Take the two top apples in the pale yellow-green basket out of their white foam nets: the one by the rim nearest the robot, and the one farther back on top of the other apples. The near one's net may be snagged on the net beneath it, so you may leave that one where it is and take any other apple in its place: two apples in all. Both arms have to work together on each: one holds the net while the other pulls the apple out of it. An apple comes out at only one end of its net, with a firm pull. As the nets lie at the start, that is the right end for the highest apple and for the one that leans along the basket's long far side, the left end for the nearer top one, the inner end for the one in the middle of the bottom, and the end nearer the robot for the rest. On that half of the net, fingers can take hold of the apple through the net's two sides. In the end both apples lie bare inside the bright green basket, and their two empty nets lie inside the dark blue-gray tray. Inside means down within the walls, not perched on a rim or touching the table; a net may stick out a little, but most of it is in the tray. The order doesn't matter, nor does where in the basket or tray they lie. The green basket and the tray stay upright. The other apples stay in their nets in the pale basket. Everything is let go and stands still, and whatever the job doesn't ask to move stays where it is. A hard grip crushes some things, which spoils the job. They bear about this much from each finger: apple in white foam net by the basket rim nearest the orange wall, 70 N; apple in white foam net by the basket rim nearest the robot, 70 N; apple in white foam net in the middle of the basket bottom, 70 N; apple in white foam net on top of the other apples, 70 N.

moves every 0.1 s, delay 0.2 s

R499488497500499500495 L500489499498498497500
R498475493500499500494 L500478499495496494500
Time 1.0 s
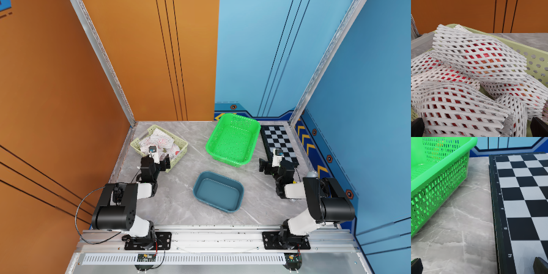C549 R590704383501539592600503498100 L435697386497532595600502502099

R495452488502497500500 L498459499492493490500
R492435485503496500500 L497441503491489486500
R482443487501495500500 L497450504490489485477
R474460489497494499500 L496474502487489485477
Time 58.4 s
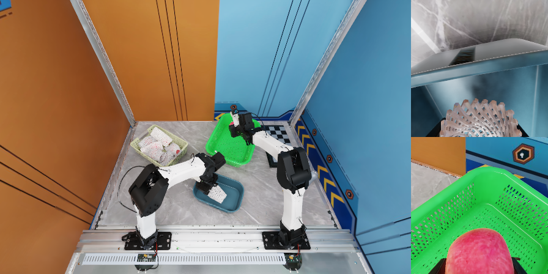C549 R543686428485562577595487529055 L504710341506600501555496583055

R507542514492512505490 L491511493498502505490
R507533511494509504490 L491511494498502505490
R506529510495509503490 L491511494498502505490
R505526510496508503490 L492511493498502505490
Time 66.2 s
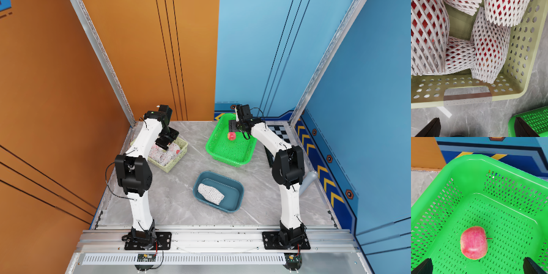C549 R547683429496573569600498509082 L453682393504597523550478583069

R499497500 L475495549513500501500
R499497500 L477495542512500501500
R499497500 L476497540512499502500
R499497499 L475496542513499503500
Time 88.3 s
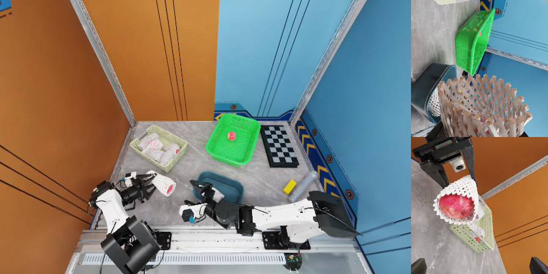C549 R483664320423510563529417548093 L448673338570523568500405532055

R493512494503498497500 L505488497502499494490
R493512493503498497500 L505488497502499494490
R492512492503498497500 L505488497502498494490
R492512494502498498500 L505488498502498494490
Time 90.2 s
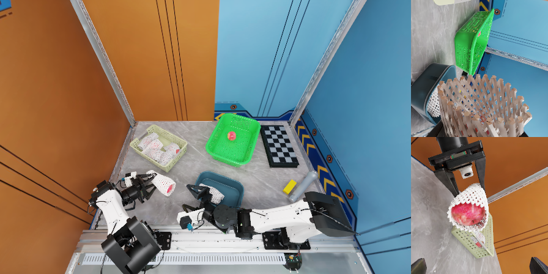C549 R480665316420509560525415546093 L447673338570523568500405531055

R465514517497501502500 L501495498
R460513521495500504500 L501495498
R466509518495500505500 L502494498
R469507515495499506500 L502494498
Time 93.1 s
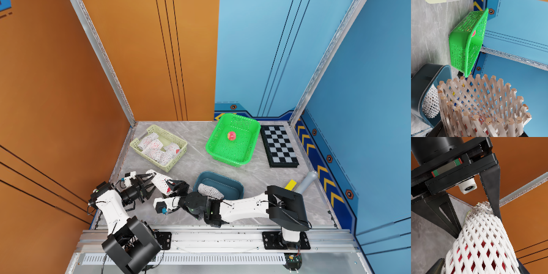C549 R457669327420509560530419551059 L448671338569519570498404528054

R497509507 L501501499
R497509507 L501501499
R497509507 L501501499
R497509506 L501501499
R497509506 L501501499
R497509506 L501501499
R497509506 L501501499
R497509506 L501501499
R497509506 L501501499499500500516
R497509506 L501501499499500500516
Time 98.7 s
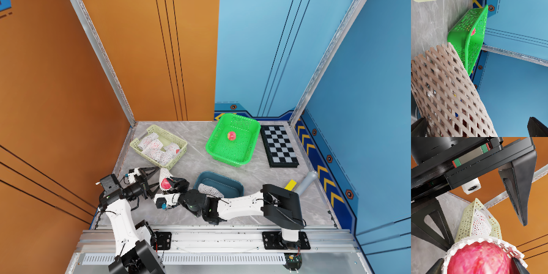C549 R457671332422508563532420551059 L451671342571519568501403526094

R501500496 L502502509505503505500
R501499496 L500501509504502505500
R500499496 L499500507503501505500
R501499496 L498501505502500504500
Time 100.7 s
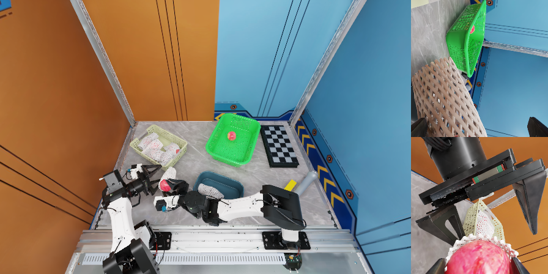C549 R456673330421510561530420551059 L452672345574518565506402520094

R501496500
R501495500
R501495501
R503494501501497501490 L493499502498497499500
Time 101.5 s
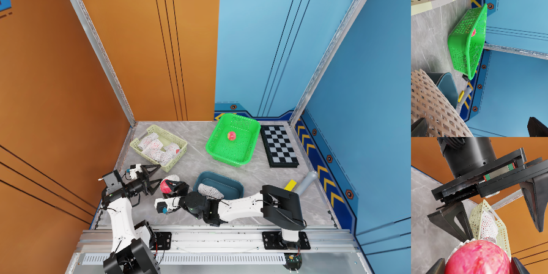C549 R457675329419512558526419553059 L450672345572519567506403521094

R511471507507483505490 L493494504493495492500
R511470504508480505490 L496492504492496491500
R511470502509478505490 L497491504492497490500
R511471500510476505490 L500491503491498489500
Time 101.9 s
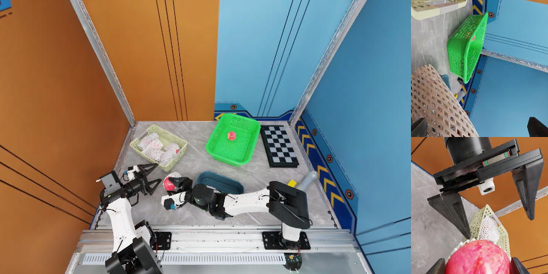C549 R460673332413512548518418554059 L448672346569519570498404528094

R512471499510474505490 L502490503490499489500
R513472497511473505490 L504489503490500489500
R514472496511473504490 L506488503490501489500
R514475495511473504490 L507486503491501489500
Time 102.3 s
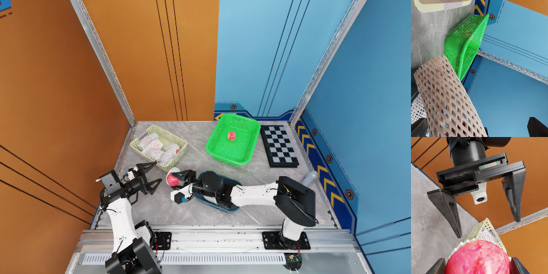C549 R464669335405509529509415553059 L449671347569519569488408537094

R513476494510473503490 L507485503491501490500
R512477495510474502490 L508485503492502491500
R510475495509477503490 L508486502492502492500
R508479495508482503490 L505487502495501494500
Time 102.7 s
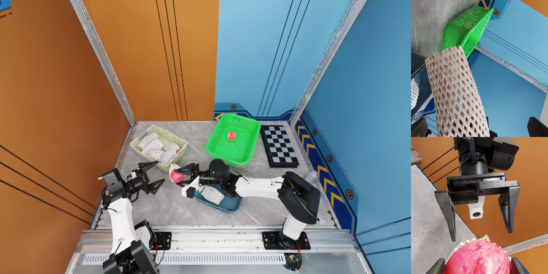C549 R469665336400506507498412548059 L452670347573519566479414547094

R507485495506485501490 L504488502496501495500
R507488497505486500490 L504488502497501496500
R507488500505488501490 L505489502497502496500
R507489503505489501490 L506489501497502496500
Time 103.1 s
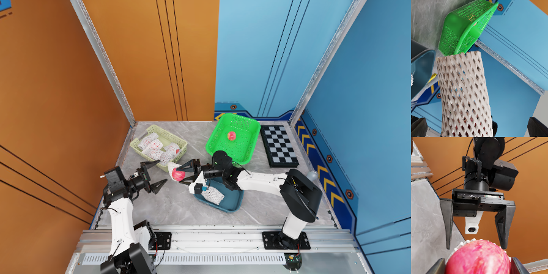C549 R471661335401504490492410542059 L454669347575518563475419553094

R506492503504490500490 L507489501497503497500
R504495503503492499490 L505489501498502498500
R502498503502495499490 L502490502
R501502504501497499490 L499491503
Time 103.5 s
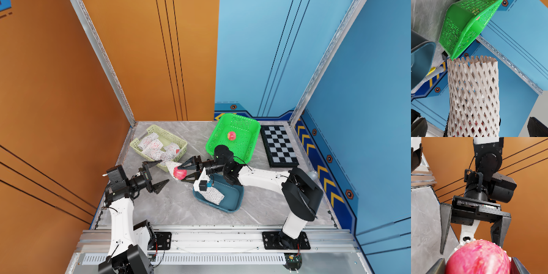C549 R474657335402503480490408538059 L457668346578518560474423558094

R500503505 L499492503
R499503506 L499491502
R499502507 L499491502
R499503507 L499491502
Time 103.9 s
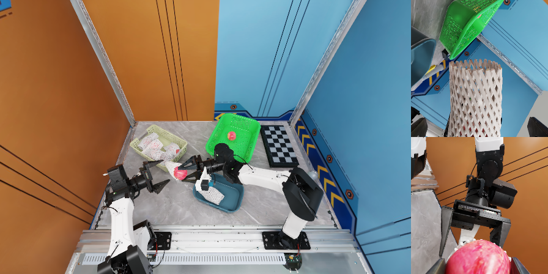C549 R474656334403503476489407536059 L457668346579518559473424559094

R499503507 L499491502
R499503508 L499491502
R499503508 L499491502
R499503508 L499491502
R499503508 L499493502
R499503508 L499496501
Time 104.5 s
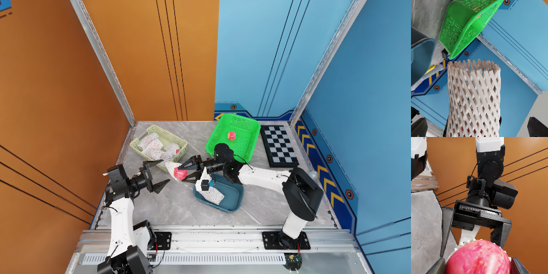C549 R474656334403503476489407536059 L457667346578518559473424559094

R499502507
R499501504
hold
hold
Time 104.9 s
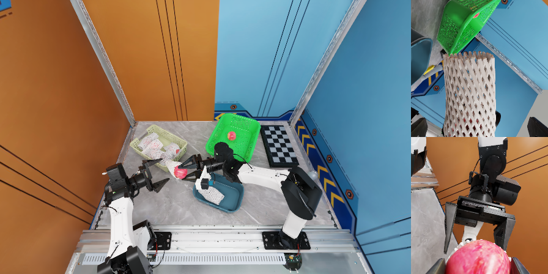C549 R474657336403503477488407536059 L457666347578518560473423558094

hold
hold
hold
hold
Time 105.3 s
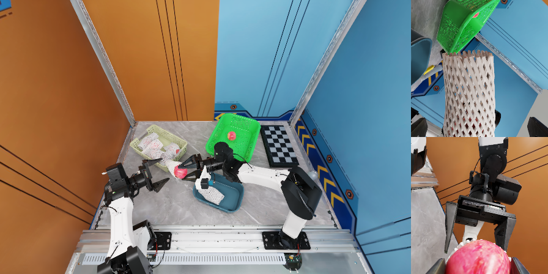C549 R474657336403503477488407536059 L457665347578517560473423558094

hold
hold
hold
hold
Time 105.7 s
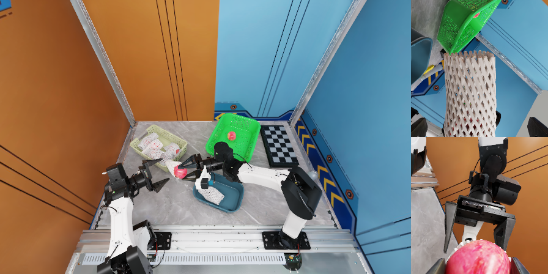C549 R474657336403503477488407536059 L457666347578518560473423558094

L507502500500504500500
L514504500500507500500
L520506502500510501500
L522506505501511502500
L514505506501507502500
L512503508501506502500
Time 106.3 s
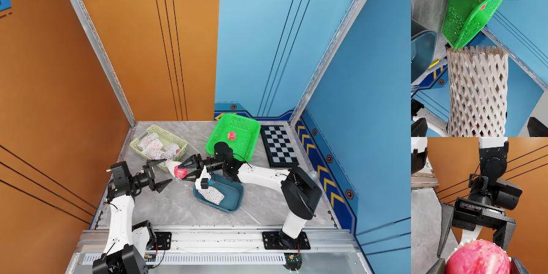C549 R474657336403503477488407536059 L462667346583518552478424561094

L510500509502505502500
L511499509502505502500
L510499509502505501500
L508499508502504501500
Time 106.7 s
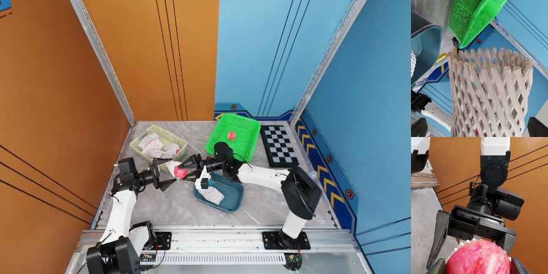C549 R474657336403503477488407536059 L466668348588519544485424564094

L507498508502504501500
L507499507502504501500
L507499506502503502500
L507500506502503502500
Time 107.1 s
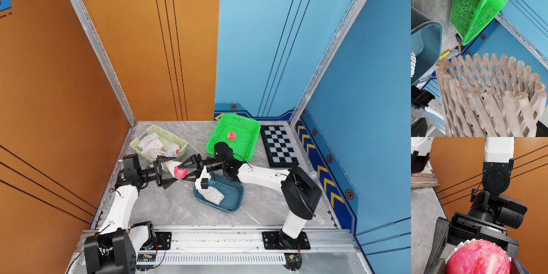C549 R474657336403503477488407536059 L469668349590520539489425565094

L505499505503502502500
L502499504503501501500
L500500503503500501460
L500500502502500501460
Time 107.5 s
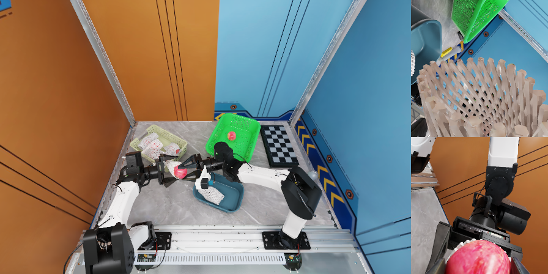C549 R474657336403503476488407536059 L471668350591520536491424565094

L500500502502500501460
L500500502502500501460
L500500502501500501460
L500501502501500500460
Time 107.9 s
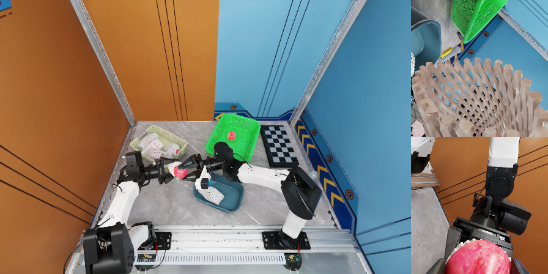C549 R474657336403503476488407536059 L471668351591520536492424564060

L500501502501500500460
hold
hold
hold
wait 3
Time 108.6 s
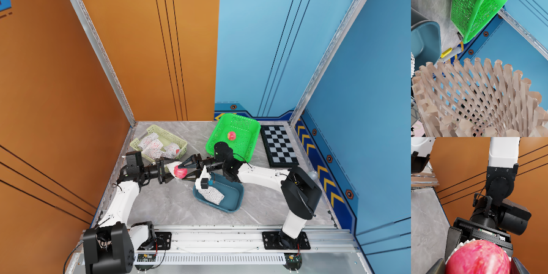C549 R474657336403503477488407536059 L471668351591520536492423563060

hold
hold
L500502499
L500502499
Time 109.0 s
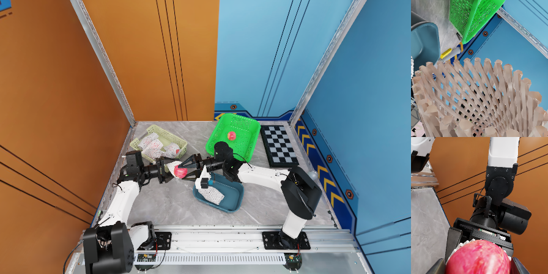C549 R474657337403503477488407536059 L472668351591520536493422562060

R494505504502505499490 L495506495500499502490
R488508509504511498490 L489510492502498503490
R481512510506515497490 L482512490504496504490
R476513510507517497490 L476511488506494505490
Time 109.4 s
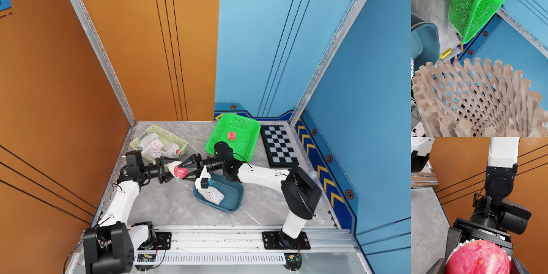C549 R474657337403504478488407535059 L471668351591520536493421561060

R474513507509519496490 L474509485508493506490
R474513506509520496490 L473508482510493506490
R475512504510520495490 L473505480512492506490
R475513503510521495490 L474503478512492506490
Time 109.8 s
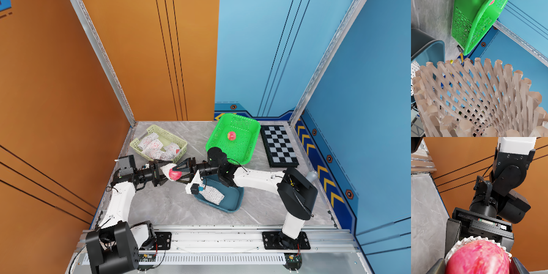C549 R466661336401508490489405531059 L463671350586523546492417556060

R477512502511521495490 L477499477513492506490
R480511501511521495490 L479497477514492506490
R484508501511520495490 L483493478514491506490
R486507500510519496490 L485490479514491506490
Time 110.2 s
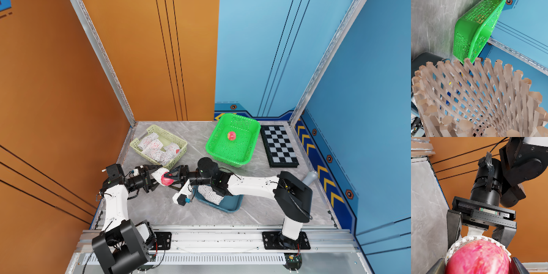C549 R458665331401513504488404523059 L451674347577524559493411546060

R488505501509518496490 L489488482513492505490
R490504501508516497490 L490488484512492504490
R492501501507513498490 L493488487510493503490
R494499499506510499490 L493487490509494503490
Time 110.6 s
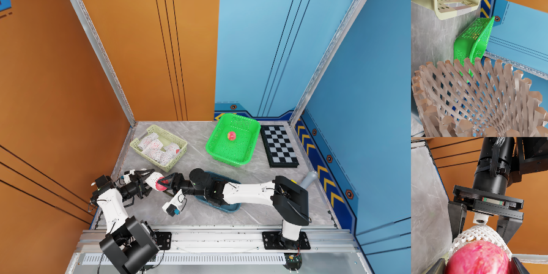C549 R453667326403516517486402516059 L444674342567523570496406534060

R501497500504507499490 L490490498506496502490
R507495499503504499490 L485492504504497502490
R514492497502502500490 L478495511502497503490
R519488494501501501490 L472497515502497504490
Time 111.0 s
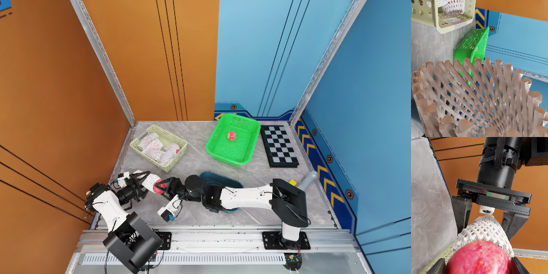C549 R451669324404518523485402513059 L440673341561522576500404528060

R523484491501500501490 L471499516501497506490
R522479491 L472501515500497506490
R518479491501499503490 L476501511499498505490
R516484492 L480500509499498504490
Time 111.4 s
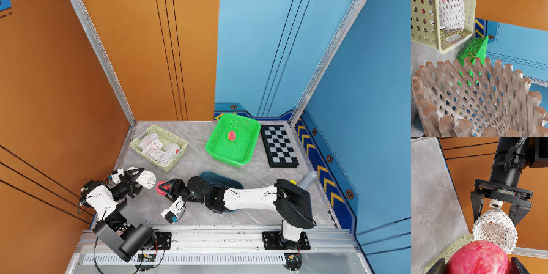C549 R455671323405522523481403513059 L432673345559522578501404527060

R513488492 L483500507499498503490
R512491492 L488499505499498503490
R511490492501498502490 L489498504
R510488493 L490498504498498501490
